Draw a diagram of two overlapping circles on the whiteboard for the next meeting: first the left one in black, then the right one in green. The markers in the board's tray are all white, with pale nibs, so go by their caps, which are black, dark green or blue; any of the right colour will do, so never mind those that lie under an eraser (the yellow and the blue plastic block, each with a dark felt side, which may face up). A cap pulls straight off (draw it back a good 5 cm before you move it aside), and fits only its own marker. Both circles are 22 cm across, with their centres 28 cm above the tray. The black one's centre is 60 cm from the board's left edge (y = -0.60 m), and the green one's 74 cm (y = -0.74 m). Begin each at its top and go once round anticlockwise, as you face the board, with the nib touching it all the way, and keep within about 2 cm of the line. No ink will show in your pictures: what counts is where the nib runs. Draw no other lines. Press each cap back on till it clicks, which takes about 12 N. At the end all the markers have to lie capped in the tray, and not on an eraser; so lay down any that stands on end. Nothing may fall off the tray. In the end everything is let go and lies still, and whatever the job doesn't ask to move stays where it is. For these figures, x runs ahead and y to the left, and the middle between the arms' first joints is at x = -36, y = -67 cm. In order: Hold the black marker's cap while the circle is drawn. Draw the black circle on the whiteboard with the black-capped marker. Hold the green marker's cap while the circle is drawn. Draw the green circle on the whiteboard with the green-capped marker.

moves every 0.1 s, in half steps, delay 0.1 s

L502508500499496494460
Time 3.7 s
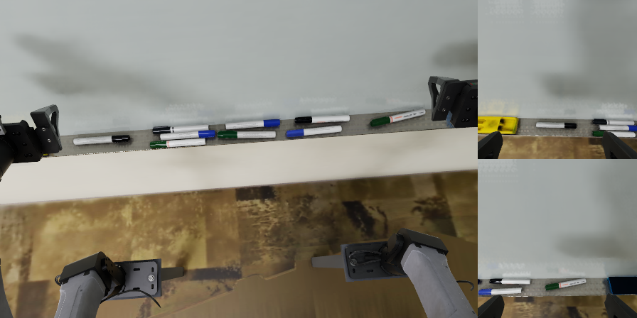C573 R591625324498556583600498504092 L411624311493555583600502508092

L504518501496492487460
L507542503491480470460
L511558504488470457480
L513574506484458444490
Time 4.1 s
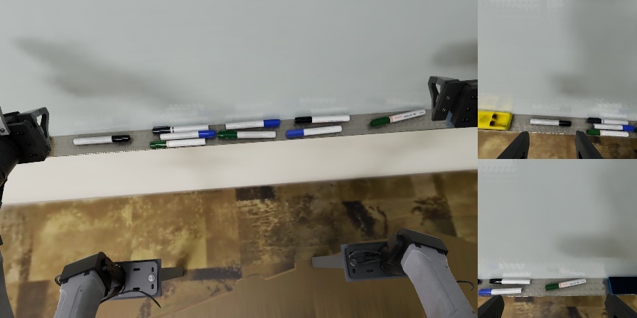C573 R591625324498556583600498504092 L412628311494558581599494511039

L511578506483448438500
L509582508483442436500
L508580510485436436500
L506576513485434438500
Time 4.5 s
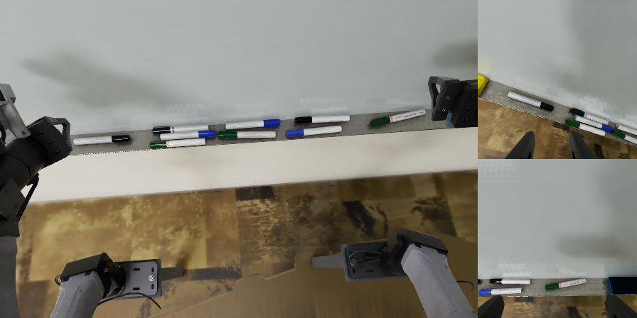C573 R591625324498556583600498504092 L416643310497570571588468534034

L507574518487430441500
L505572517486428444500
L507574516488426447500
L505574515487424449500
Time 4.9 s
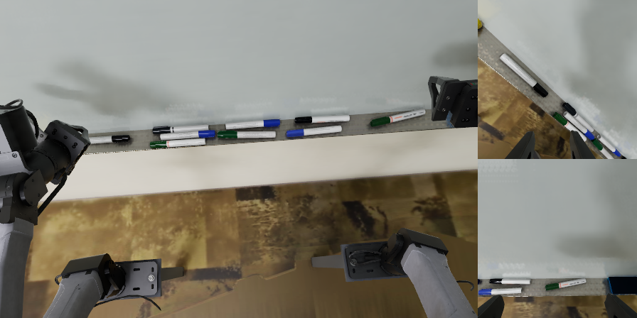C573 R591625324498556583600498504092 L419657311498579561561453564034

L505576515487422449500
L505578519486422453500
L507582520486422455500
L502582531492438468500
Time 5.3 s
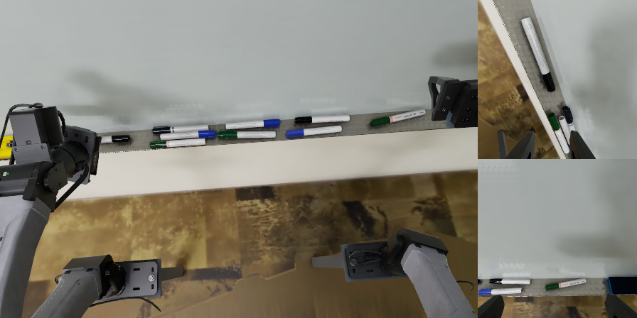C573 R591625324498556583600498504092 L421671311499586550522451584034

L497580540498454479500
L493572548502472490500
L492562551507484497500
L494542546510492502500
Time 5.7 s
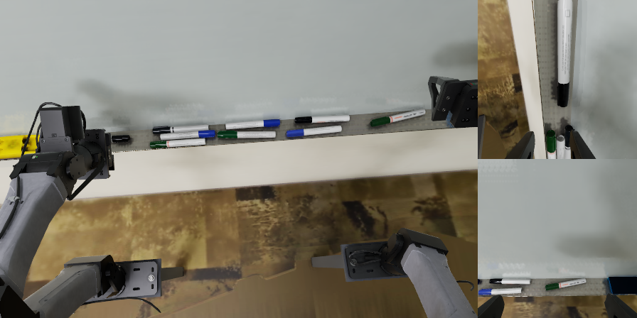C573 R591625324498556583600498504092 L422685315500590544498456590034

L493530537509494504500
L493512527507496503500
L493506517506498503500
L495504507
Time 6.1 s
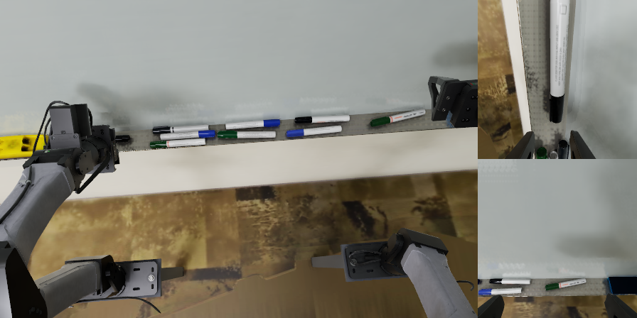C573 R591625324498556583600498504092 L422689320500589546495454588034

L495504503
L496506499
L494508497
L494508497
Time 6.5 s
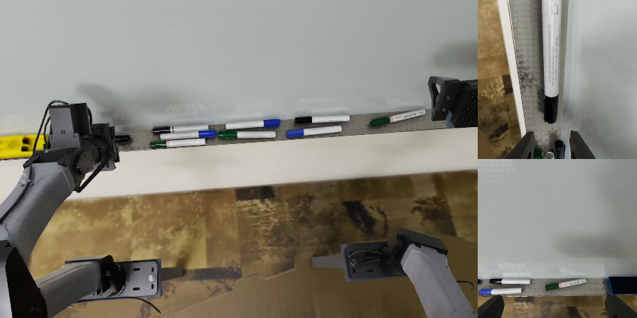C573 R591625324498556583600498504092 L422689321499588548495452588034

L494506497
L496504499
hold
hold
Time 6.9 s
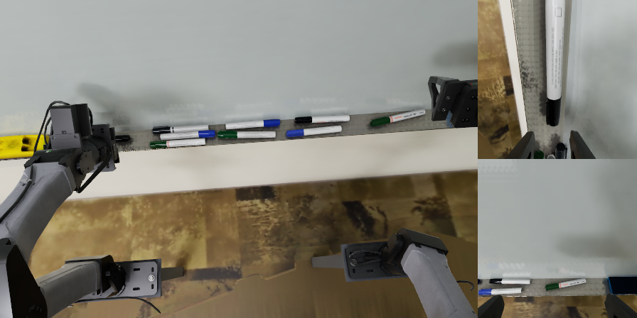C573 R591625324498556583600498504092 L421690320498588547495453588034

hold
hold
L501506506
L502512513502500502500
L503518519
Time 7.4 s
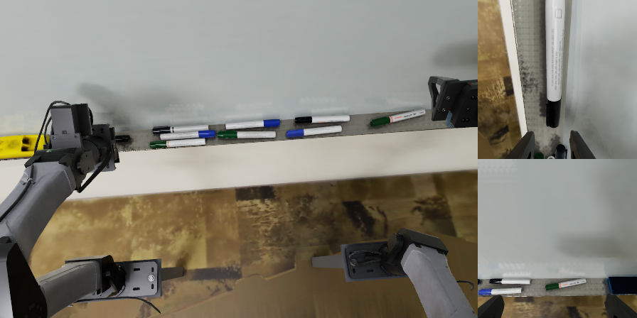C573 R591625324498556583600498504092 L421691321498588547495453588034

L505520525
L507520526
L505518525
L504510521
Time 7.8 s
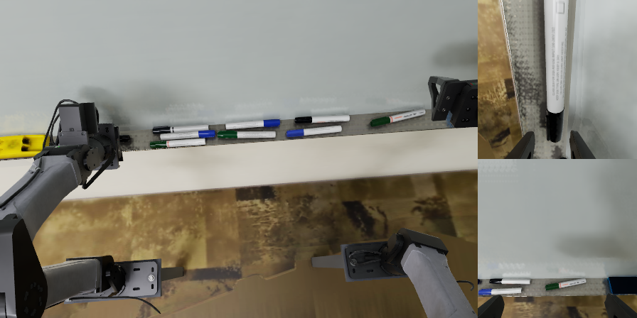C573 R591625324498556583600498504092 L421695323497589546496454589034

L503508519
L503508517
L503512515
L504514509
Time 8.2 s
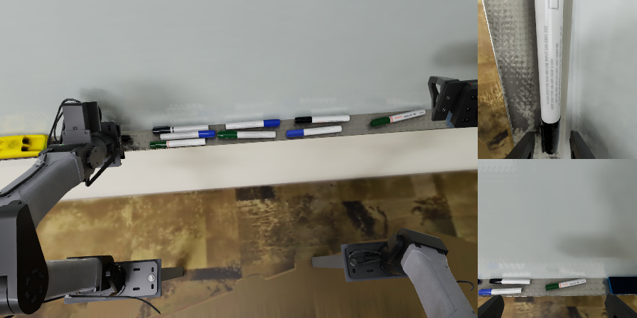C573 R591625324498556583600498504092 L421697325497588547496453588034

L505514507500500498500
L506510503
L504508501
L505508497
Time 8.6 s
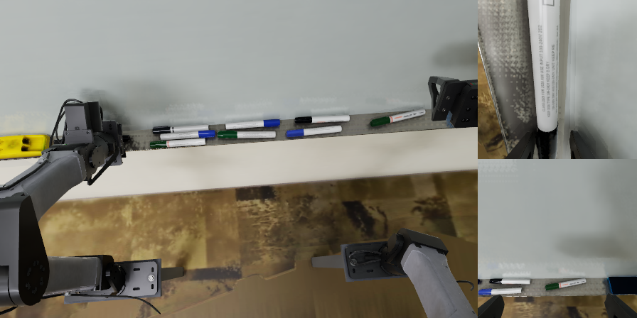C573 R591625324498556583600498504092 L421699327497588548496452587034

L505508495
L505508495
L505508495
L505508495
L505508495
L505508495
L505508495496500499466
L505508495496500499466
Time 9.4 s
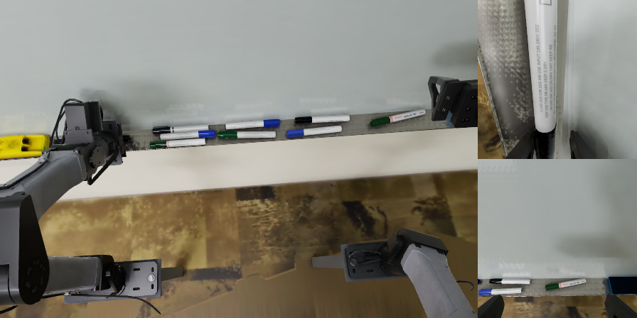C573 R591625324498556583600498504092 L421699327497587548496452587026

L503504496496500497483
L503504494496500497483
L503504494496500497483
L503504494
L503504494
L503504494
L503504496
L503502496
hold
R494502497502498500460 L502490490
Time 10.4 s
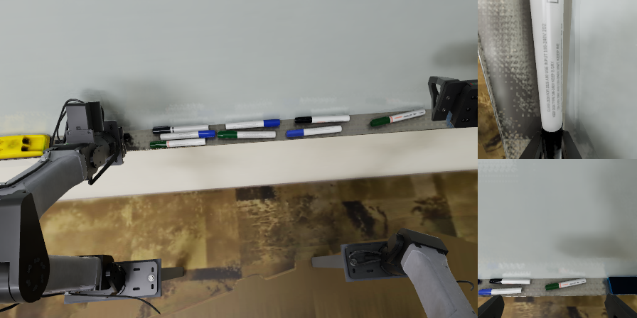C573 R591625324498556583600498504092 L421699327496588548496452587018

R489502496502498500460 L501476482
R483504493504496503460 L505454464498504502490
R479500490508494501481 L507430450500508502490
R468498484511492504490 L520414447510526512490
